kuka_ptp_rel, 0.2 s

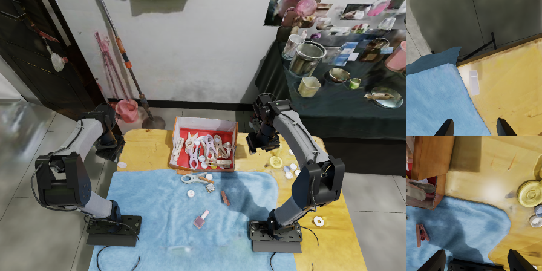R joints 15 91 84 -82 1 1, 268 -239 172, 0 0 -100, 24 -97 0, 65. L joints 5 85 63 -66 0 -69, 251 340 108, 2 2 -100, 96 -28 1, 44. Camera -174 -13 923, 55 0 -83, 3 -100 3

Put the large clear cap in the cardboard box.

R: PTP_REL {A1 -1.94, A2 -0.24, A3 0.10, A4 -0.36, A5 -0.22, A6 1.30}
R: GRIP(69.6)
L: PTP_REL {A1 0.12, A2 0.82, A3 -1.68, A4 2.11, A5 0.10, A6 -1.02}
L: GRIP(43.8)
